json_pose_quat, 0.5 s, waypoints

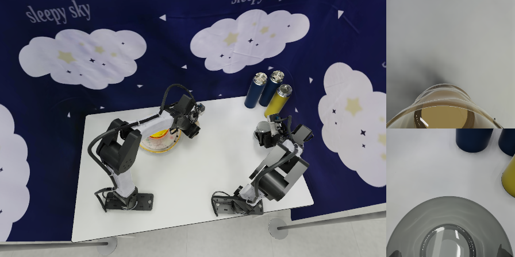R 320 -361 77, 74 27 -62, 33 -95 -2, 72. L 337 -20 64, 27 -32 -91, -72 -70 3, 71. Camera -135 -46 937, 47 2 -88, 4 -100 0
{"right": {"position": [0.320, -0.361, 0.077], "rotation": [0.083, -0.888, -0.143, -0.430], "gripper": 0.072}, "left": {"position": [0.337, -0.020, 0.064], "rotation": [0.099, 0.901, -0.376, 0.193], "gripper": 0.071}}

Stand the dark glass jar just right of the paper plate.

{"right": {"position": [0.317, -0.361, 0.064], "rotation": [0.082, -0.882, -0.148, -0.440], "gripper": 0.050}, "left": {"position": [0.330, -0.016, 0.056], "rotation": [0.081, 0.903, -0.376, 0.190], "gripper": 0.045}}
